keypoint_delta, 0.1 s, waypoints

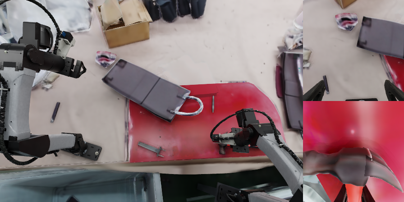R 358 840 125, 1 100 -1, 10 1 99, 22. L -321 588 385, 15 89 42, 95 -1 -32, 93. Camera 884, -2 93 37, 100 2 0

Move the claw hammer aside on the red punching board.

R501499501500501522495500477
